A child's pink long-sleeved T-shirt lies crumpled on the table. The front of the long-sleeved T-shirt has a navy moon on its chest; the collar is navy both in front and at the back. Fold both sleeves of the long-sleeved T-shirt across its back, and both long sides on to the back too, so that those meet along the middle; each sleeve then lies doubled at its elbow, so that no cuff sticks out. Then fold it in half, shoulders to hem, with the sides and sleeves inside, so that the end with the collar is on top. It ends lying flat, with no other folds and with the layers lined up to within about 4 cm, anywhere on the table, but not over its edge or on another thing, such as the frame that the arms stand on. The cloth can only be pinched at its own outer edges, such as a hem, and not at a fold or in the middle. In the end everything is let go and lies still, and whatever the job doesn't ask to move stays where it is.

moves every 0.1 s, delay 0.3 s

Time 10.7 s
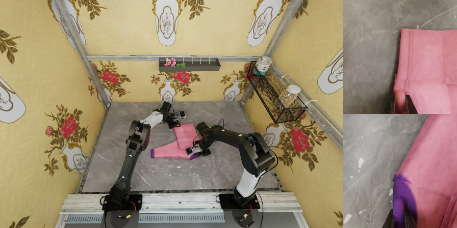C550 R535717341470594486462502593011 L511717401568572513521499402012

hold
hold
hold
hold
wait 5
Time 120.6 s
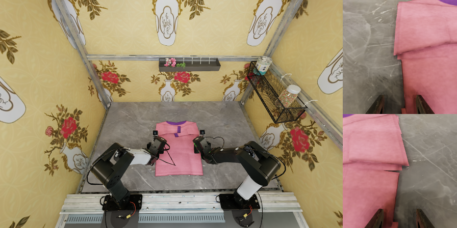C550 R544716363500570572600497503040 L471715362497570571600504501039

R541476513500496500500 L528490495486519508500
R537487513500495500500 L525502494487518508500
R523486513503495501500 L519505497490513506500
R509483513506495501500 L525503501492515503500
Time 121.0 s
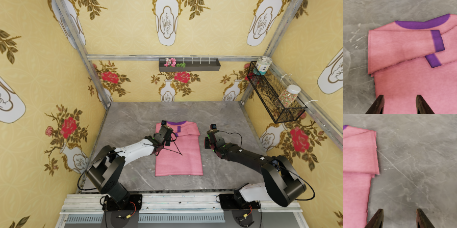C550 R561705364501574568600499500040 L485700365509576565599502483039

R499480513508495501500 L529501504493516501500
R497479514509497501500 L531500507495516500500
R499478515510499501500 L528502506496515500500
R499478515510500500500 L524503506498513500500
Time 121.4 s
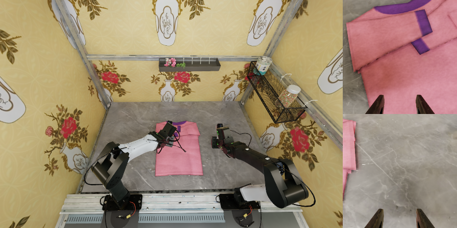C550 R567707364499578563600499503040 L490703363513584552595504469039

R500478516510500500500 L521503507499511499500
R500479515510500500500 L519502508500509499500
R501482514508501500500 L518499509501508498500
R500486512507501500500 L518498510502507498500
